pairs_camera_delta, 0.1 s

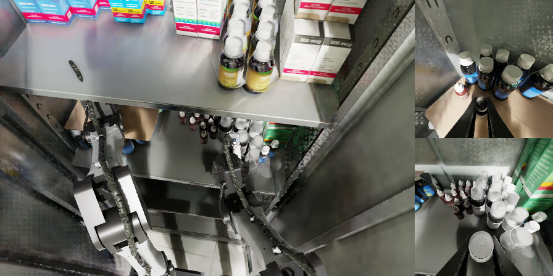R 69 47 812, 5 -51 86, 100 6 -2, 36. L -332 -137 822, -40 -48 78, 90 -38 23, 18. Camera 843, 0 -50 -87

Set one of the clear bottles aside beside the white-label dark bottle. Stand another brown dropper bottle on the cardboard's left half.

R: position x=-13 y=-23 z=+16 rotation rx=+2.5 ry=-2.1 rz=-4.4 grip=-7 | L: position x=-15 y=+2 z=+13 rotation rx=+0.7 ry=-1.3 rz=-2.3 grip=-7
